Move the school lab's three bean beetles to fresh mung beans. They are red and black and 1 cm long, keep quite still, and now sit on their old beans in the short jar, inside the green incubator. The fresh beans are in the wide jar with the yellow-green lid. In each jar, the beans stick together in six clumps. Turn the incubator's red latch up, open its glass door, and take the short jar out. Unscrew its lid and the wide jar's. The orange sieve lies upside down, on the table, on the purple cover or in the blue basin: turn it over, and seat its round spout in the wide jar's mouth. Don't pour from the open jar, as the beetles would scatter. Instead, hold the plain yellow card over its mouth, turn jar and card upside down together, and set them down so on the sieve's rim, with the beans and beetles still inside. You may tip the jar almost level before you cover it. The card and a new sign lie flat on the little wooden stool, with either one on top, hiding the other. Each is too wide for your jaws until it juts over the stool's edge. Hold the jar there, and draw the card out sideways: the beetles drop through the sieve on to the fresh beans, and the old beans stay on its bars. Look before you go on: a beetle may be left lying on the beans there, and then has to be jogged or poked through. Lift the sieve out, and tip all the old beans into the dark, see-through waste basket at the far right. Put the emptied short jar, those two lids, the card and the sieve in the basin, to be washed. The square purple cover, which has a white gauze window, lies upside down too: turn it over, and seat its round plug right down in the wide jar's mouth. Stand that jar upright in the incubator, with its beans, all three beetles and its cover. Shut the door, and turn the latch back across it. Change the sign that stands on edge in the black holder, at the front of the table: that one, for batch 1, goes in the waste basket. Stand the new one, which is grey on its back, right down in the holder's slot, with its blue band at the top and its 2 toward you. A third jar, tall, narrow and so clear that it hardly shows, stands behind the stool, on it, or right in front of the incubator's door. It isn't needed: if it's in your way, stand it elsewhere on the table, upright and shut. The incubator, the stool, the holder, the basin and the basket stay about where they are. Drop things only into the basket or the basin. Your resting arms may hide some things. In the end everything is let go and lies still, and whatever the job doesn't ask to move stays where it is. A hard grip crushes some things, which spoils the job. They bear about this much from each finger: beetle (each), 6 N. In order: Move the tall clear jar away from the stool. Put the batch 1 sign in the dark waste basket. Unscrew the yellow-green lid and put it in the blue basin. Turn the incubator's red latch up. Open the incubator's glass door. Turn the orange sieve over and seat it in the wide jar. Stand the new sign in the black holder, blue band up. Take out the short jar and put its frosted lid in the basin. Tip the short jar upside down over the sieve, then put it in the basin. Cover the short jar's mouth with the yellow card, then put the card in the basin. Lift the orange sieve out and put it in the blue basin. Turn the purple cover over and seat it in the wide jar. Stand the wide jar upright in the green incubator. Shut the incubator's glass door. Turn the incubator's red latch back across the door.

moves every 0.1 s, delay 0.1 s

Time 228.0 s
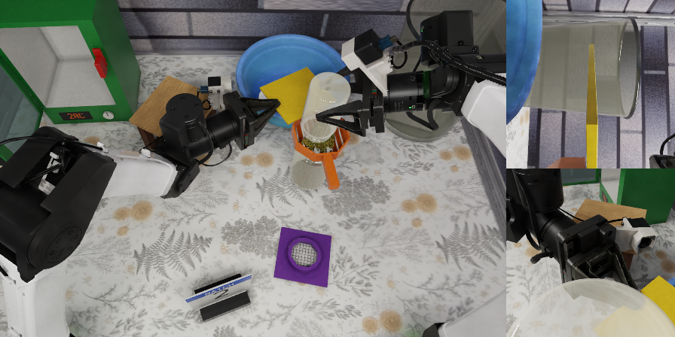C561 R528615347408535517517499598063 L514633363587499550499400501004

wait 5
L496497505500496500498
L493495510499492500498
L492495518499488504498
L492494525499484507498
R500498499 L497493530499484513498
R500496499 L502496534498485518498
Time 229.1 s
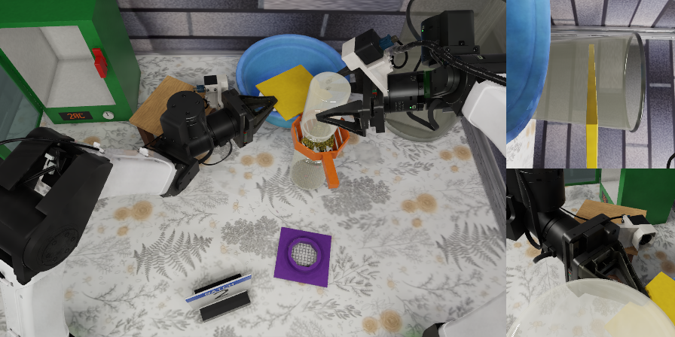C561 R528614347408535517517499598063 L512634366582504556503400502004

R500493499 L506503535496486523498
R500491499499500499490 L509510533495488525498
R500488500 L509516531493488527498
R500486501 L508525531492488528498
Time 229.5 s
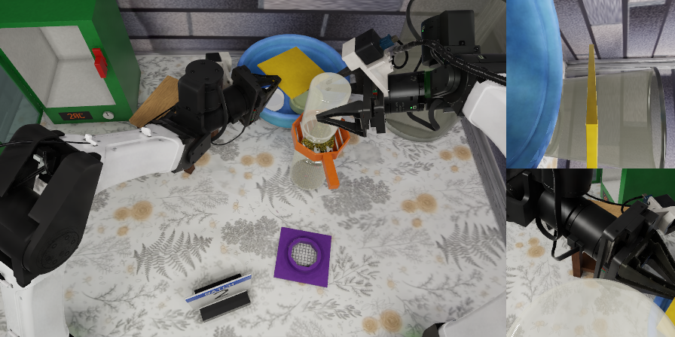C561 R528614346408535516517500598063 L514630376573517566520402503004

R500487502 L507532532491488529498
R500489501 L507537532490488529498
R500490502498500500490 L506538528492489525498
R500490502 L506535524494491520498
